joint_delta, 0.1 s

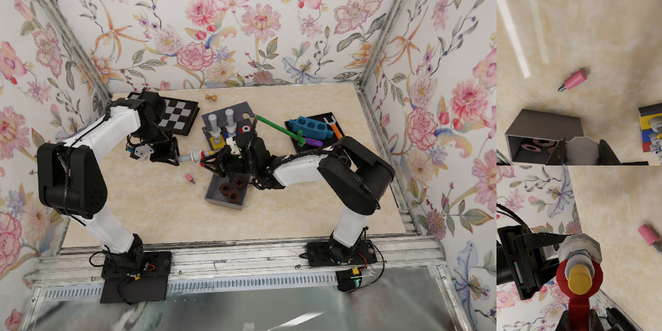R joints 48 98 45 33 -22 90, 261 88 153, 30 90 -32, -25 -25 -94, 15. L joints -12 98 77 -65 15 -102, 303 192 119, 0 -26 -97, 100 -1 1, 27. Camera -183 -39 834, 53 0 -85, -5 -100 -3

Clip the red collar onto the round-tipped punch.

R487519514504499500485 L500500500498504504473
